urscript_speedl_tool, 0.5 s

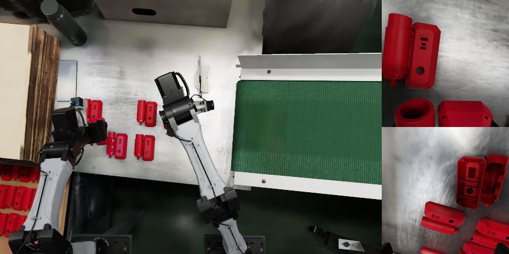R -68 944 167, -16 97 16, 15 19 -97, 94. L -335 1000 126, 9 91 40, 99 -14 10, 70. Camera 1083, -1 99 12, 100 1 0

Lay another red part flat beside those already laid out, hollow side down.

speedl(in_tool([0.002, 0.015, 0.002, -0.07, 0.11, -0.03]), a=5) # right
rq_move(1) # right
speedl(in_tool([-0.030, -0.039, -0.008, 0.11, -0.17, 0.17]), a=5) # left
rq_move(96) # left
